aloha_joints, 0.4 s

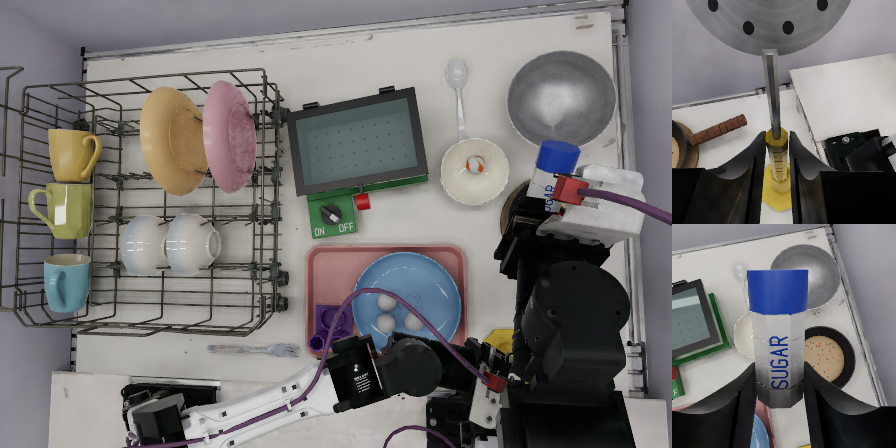R joints 0 71 87 -47 10 6, 342 -333 358, 85 -18 -50, -20 -98 0, 34. L joints -72 131 104 17 30 5, 126 -341 209, -21 -97 -14, -98 22 0, 16. Camera 288 -206 876, 8 19 -98, 0 -98 -19
[-1.254, 2.285, 1.820, 0.302, 0.530, 0.088, 0.18, -0.008, 1.232, 1.518, -0.818, 0.169, 0.098, 0.38]

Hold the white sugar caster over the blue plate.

[-1.258, 2.289, 1.808, 0.317, 0.533, 0.094, 0.00, -0.010, 1.231, 1.520, -0.824, 0.165, 0.096, 0.00]
